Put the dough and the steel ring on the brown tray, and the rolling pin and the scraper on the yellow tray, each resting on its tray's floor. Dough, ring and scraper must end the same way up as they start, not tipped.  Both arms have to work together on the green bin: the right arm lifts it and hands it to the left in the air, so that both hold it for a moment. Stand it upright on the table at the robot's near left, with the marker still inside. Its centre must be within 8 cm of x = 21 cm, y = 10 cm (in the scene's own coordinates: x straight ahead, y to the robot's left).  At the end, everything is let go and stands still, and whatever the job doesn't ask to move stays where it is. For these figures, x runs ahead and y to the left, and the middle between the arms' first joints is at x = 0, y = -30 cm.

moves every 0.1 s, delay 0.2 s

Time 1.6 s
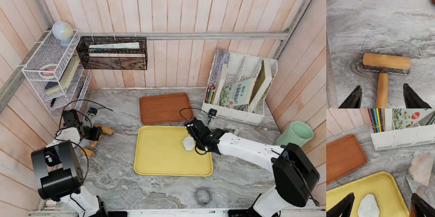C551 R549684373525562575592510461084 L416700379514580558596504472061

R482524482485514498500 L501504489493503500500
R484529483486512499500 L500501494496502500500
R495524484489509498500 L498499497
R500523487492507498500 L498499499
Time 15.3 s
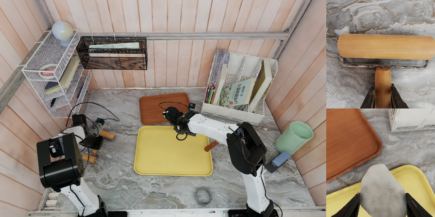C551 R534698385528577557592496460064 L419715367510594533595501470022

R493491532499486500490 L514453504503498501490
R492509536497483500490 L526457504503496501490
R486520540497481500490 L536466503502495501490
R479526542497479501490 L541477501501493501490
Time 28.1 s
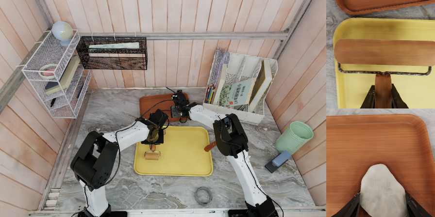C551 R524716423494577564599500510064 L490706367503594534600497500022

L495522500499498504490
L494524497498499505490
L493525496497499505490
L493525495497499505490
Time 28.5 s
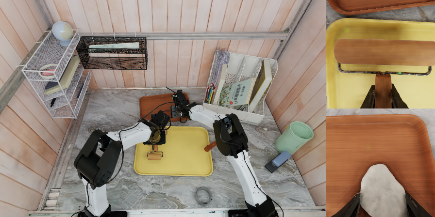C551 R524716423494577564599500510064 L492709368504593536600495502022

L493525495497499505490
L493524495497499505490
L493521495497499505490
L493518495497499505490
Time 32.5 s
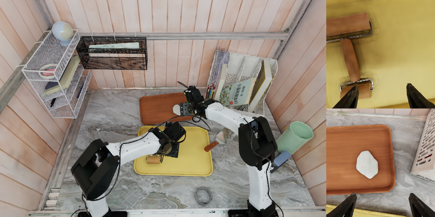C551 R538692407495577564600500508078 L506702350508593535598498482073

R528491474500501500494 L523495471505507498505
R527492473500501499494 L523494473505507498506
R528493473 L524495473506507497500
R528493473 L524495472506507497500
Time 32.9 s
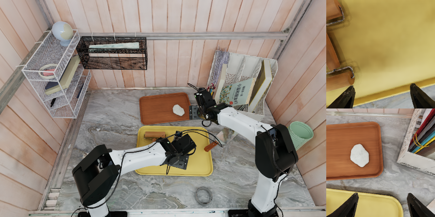C551 R548686396496576565600501506071 L516701338513592536595499469083

R529493473 L524495472505507497500
R529495471498500499495 L524495473505507497500
R530496470497500498495 L525496474505507497500
R531499469496500498494 L527496475505507497505
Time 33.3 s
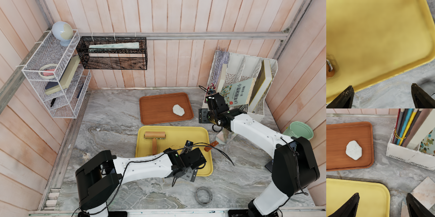C551 R557680387496574567600502504067 L524701327519591537591498458085

R531500469495500497500 L529496475505507497505
R533501470494500497500 L530497475505507497500
R532502470494500497500 L530498475505507498500
R534503471494500497495 L530499474505507498500
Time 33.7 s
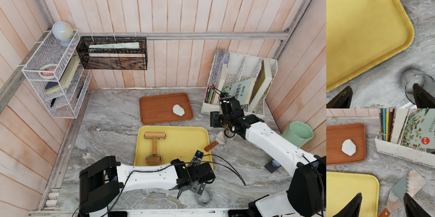C551 R566675380497573568600502502062 L531700317524590537586498449089

R534504471493499497495 L530499474505508498500
R534504473493499498500 L526499478505506498500
R534504475493499498500 L523499482504505498500
R534506476492498498500 L515499492503502498500
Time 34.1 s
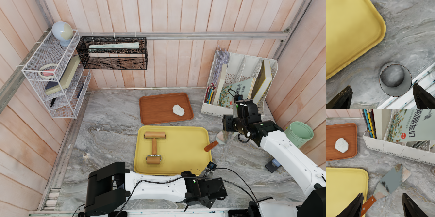C551 R578670372500572569600501499057 L540700307529588536580499440089

R534506477492497498500 L508499499503500498500
R535507480492497499495 L504500503503499499500
R534507482493497499495 L503500504
R533506486493496500500 L503500503
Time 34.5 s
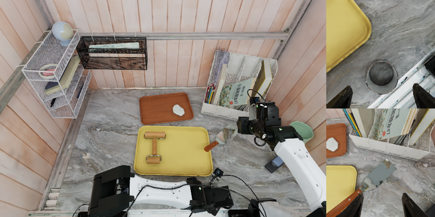C551 R593666365504573569600500495055 L544699303532588536577499436089

R532504490494496500500 L503500503
R533502495495495500500 L503500502
R533498500496495501500 L503500501
R534499505496495501500 L502500500
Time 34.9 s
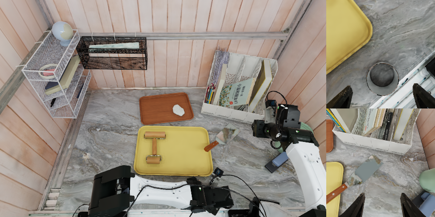C551 R606666361506574567600499492053 L544700303531587538577500437089

R533502508496495502500
R533503510496495502500
R533503511497495502500
R534502512497496502500
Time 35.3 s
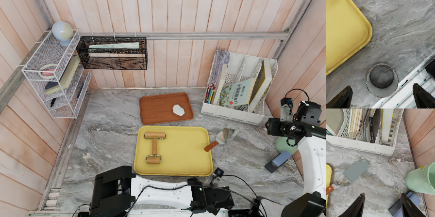C551 R619663362508575566599498490053 L545700304532586539577500437089

R535503512497496502500
R535505512497496503500
R534507511498497503500
R522509508498496503500
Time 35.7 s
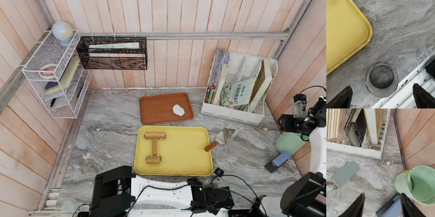C551 R633661365510575565599497489053 L545700304532586539578500437089

R517513507498496503500
R514514507498496504500
R516515508498497504500
R516515508498498503500
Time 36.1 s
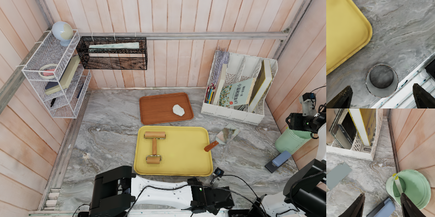C551 R642662366510575565599497489053 L545700304532586539578500437089

R510512507499498503500
R506512507500498502500
R504512507500498502500
R504516506500498503500
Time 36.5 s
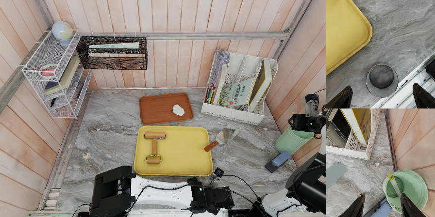C551 R646665367509576564599498489053 L545700304532586539578500437089

R503520505499498503500
R502524504498498504500
R502526503497498504500
R501523503497498504500
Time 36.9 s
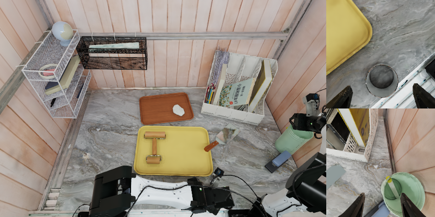C551 R647665368510575566599496489053 L545700304532586539578500437089

R501520503497498504500
R501518503498498504500
R500517502498498504500
R500517502497498505500
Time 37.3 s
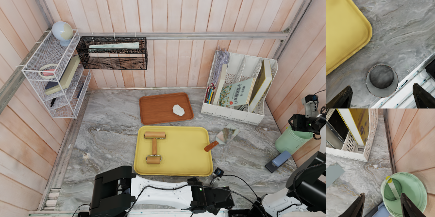C551 R647666368510575565599496489053 L545700304532586539578500437089

R499517502497498505500
R499515501497499504500
R498508500499499503500
R498503499
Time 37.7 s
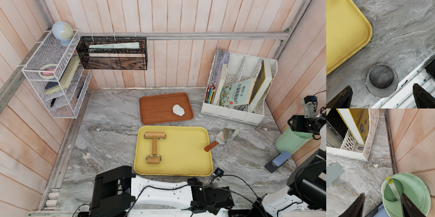C551 R648670369507576564600499490053 L545700304532586539578500437089

hold
hold
hold
hold
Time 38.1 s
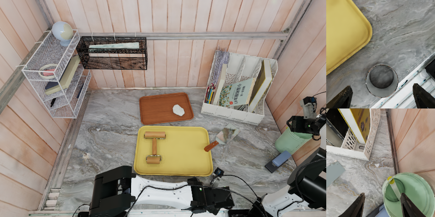C551 R647670369506576564600500491053 L545700304532586539578500437089

R502507501 L500506500
R503512503 L500513499
R504519504 L500520498
R505520505 L499526498
R505517505 L499527499
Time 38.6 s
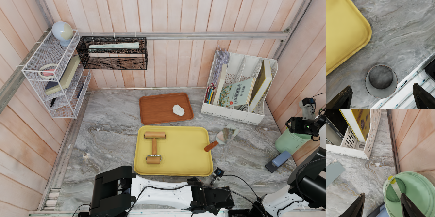C551 R647673368505577564600501491053 L546700303533586539578499437089

R505509505502500497500 L500519500
R505505505502500497500 L501515500
R504504505502499497500 L501513500
R504506504502500498500 L500514500
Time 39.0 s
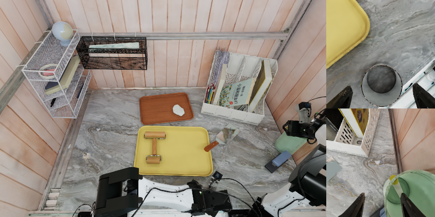C551 R647680369505578563600502491053 L545707303532587539577500437089

R503506503 L498514500
R503506503 L498513500
R503506503 L498513500
R503506503 L498514500
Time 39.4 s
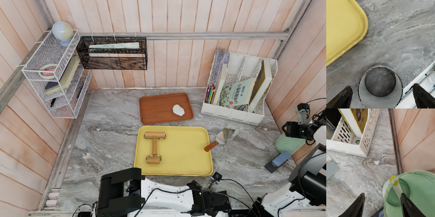C551 R648682369505577563600501491053 L546709303532586539577499437089

R502504502 L497512500
R503501503 L497509500
R503499503 L498507500
R502498503 L498506500
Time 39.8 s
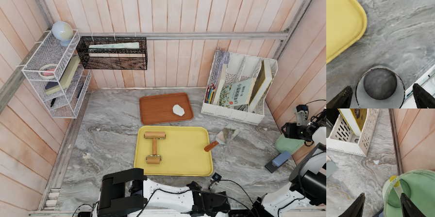C551 R648684369505577564600501491053 L546711303532586539577499437089

R502499502 L497506500
R502499502 L497506500
R502499502 L498504500
L499502500
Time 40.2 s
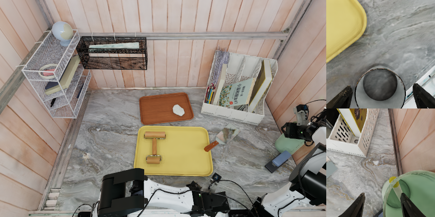C551 R648684369505577564600500491053 L545712303532586539577499437089

hold
hold
hold
hold
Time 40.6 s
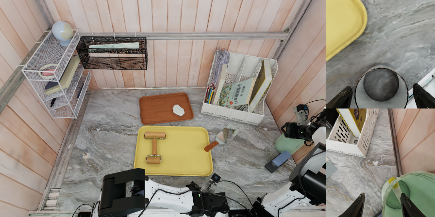C551 R648684370506576564600500491053 L545713303532587539578500437089

R500499500500500499460 L500499500500500500460
R500499500500500499460 L500499500500500500460
R500499500500500499467 L500499500500500500460
R500500499500500500487 L500500501500500501460
R499500499499500500492 L499500501500500501460
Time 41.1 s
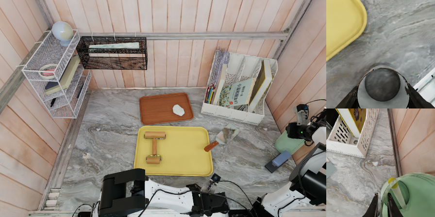C551 R648683370506576565600500491011 L545713303532586539578500437067

R499500499499500500492 L500499501500500501460
R499500499499500500493 L500499500
R499495499 L500494500
R500490499 L500489501
R500479499 L501479501
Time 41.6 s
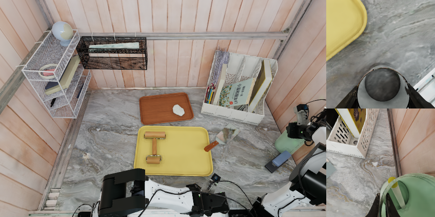C551 R649683370506576565600499491009 L545713303532587539578500437067

R501467500 L502469501
R501455502 L500459507
R501449501 L497453513500500497490
R496447498501499498493 L491456523500500497490
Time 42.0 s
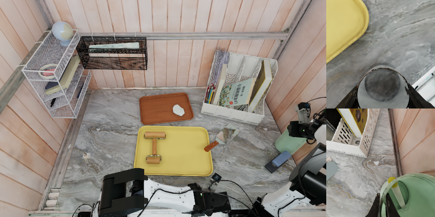C551 R648678370505577563600501491009 L544709303529588538577502437067

R491448495501497499493 L487462533500501497490
R480454490500494499493 L483472538
R470458486501490499493 L482479538
R460464483501486499493 L482484535500504499490
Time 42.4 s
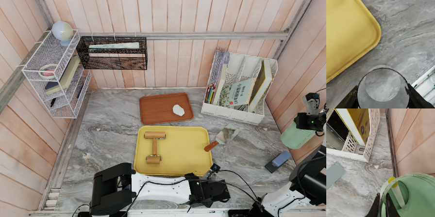C551 R649666370505577563600501492009 L542701310529587539579501438067

R454467483502484499493 L482487534500504499490
R450472484503482499493 L484486534500504498490
R450476484504481499493 L485485535501504497490
R450480484504481499493 L486484536501505496490
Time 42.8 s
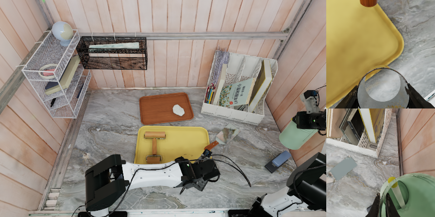C551 R639658365498579562600501501009 L535699323527588539580502440067

R449485483503481500493 L487483536502505495490
R448489482502481500493 L488483536502505495490
R449490482502481501493 L489483536502505495490
R450490481502481501493 L490484537502505495490
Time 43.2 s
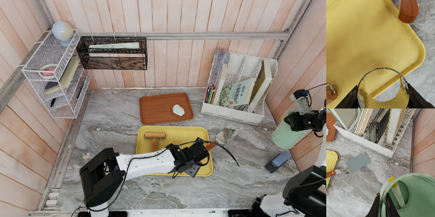C551 R623653360487578562598500520009 L528698337525589538580503440067

R450490481502481501493 L491483538502505494490
R450491481502481501493 L492482540503505494490
R450492480502481501493 L494482541504505494490
R450492480502482501493 L495484542504505494490
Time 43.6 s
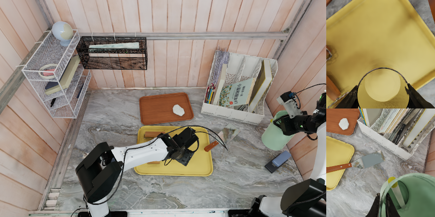C551 R609651356477578558593500537009 L521697349525589537580502440067

R451493480502482501493 L495489542503505495490
R451493480502482502493 L494492542502505496490
R453494480502482502493 L493492542503505496490
R453495479501483502493 L492491541503506496490
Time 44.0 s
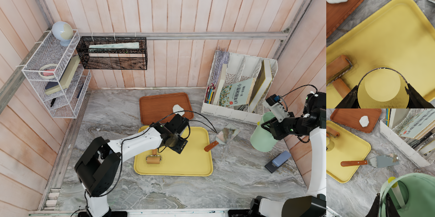C551 R596650351468578554586499551009 L516696360527589538580501440067

R453495479501483502493 L491492541503506496490
R454495479501484502493 L492492542503505497490
R456496480501485502493 L491494541502505497490
R458497481500486502493 L490495540502505497490
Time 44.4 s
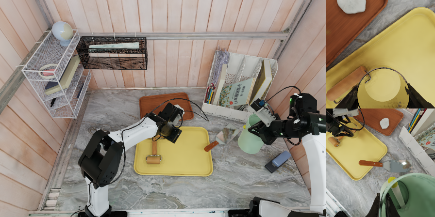C551 R581649346458577547574499567008 L511696373527588538580501440067

R459498482500487501493 L489496539502505497490
R461498483501488500493 L488497539501505498490
R461498484502488500493 L488497539501505498490
R462497486503489501493 L488497538501505498490
